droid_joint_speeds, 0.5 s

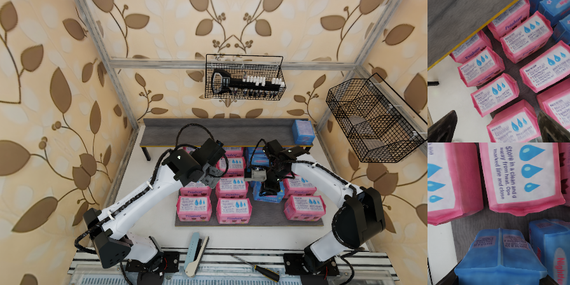R joints 26 92 75 -66 -17 -58, 257 -128 128, -4 32 -95, 99 -9 -7, 57. L joints -47 81 88 -69 -21 -7, 266 109 265, 57 -8 -82, -49 -83 -26, 92. Camera -123 69 882, 64 1 -77, 1 -100 0

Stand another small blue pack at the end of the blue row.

[0.01, -0.02, -0.22, 0.23, 0.01, -0.08, 0.83, 0.18, -0.06, -0.04, 0.06, 0.23, -0.13, 0.00]
